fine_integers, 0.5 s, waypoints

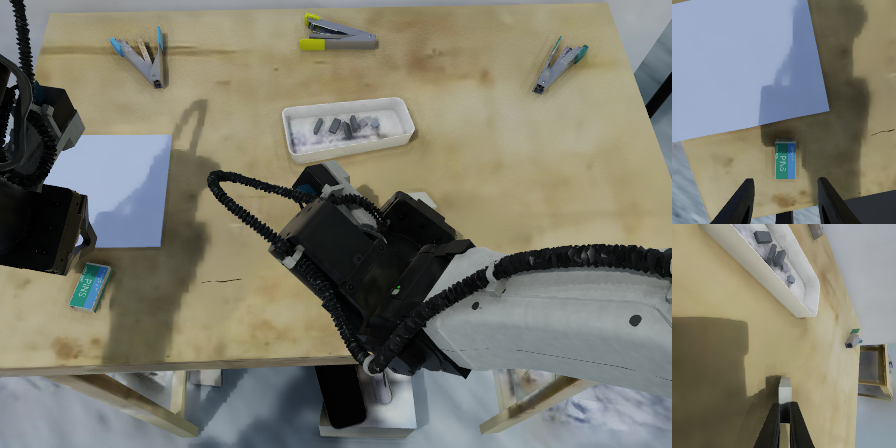R 338 -73 38, 82 -24 -53, 34 -54 77, 7. L 278 257 92, 28 -6 -96, -18 -98 0, 44. Camera 57 5 555, 45 0 -89, 0 -100 1
33752,-7270,3760,20946,9544,9713,737,27753,25676,9195,30643,-2834,4514,4440

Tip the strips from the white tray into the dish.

33708,-7192,3851,20917,9605,9639,370,27789,25670,9242,30639,-2834,4533,4540
